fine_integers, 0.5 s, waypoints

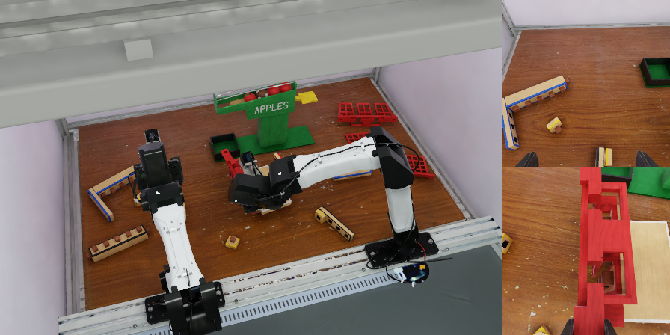R 194 82 151, 70 11 -71, 17 -99 2, 21. L 260 307 253, 86 -4 -51, -3 -100 2, 65. Camera -598 311 1164, 65 -19 -74, -27 -96 1
19409,8227,15135,-28491,-2488,-11781,2104,25991,30718,25267,26990,-267,15469,6520

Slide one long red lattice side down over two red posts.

19527,7080,14783,-28485,-2522,-11736,0,25971,30690,25254,26989,-249,15457,6624
